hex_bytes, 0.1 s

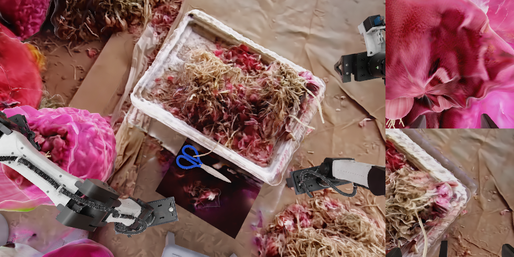R 440 743 357, -9 89 45, 98 0 20, 94. L -458 821 168, -24 96 16, -43 -25 87, 51. Camera 1391, 1 97 23, 100 -1 0

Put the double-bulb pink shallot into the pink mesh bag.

80080080080080080000080C7AF6F177785B7F9062
